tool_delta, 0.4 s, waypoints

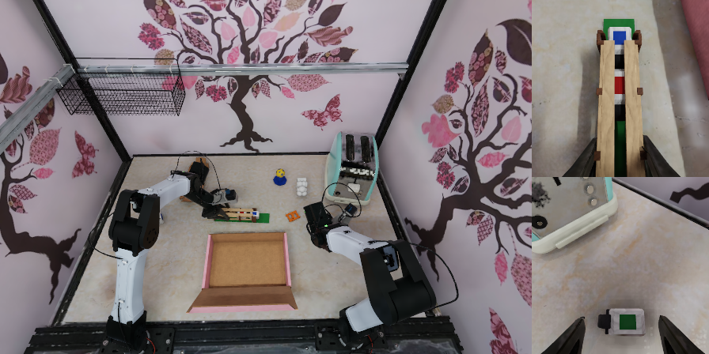R 262 818 463, 54 67 51, 67 2 -74, 68. L -146 851 553, 64 77 -2, -4 0 -100, 39. Camera 879, 0 76 65, 100 0 0

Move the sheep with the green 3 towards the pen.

R517507481528503476501 L500500500500500500481
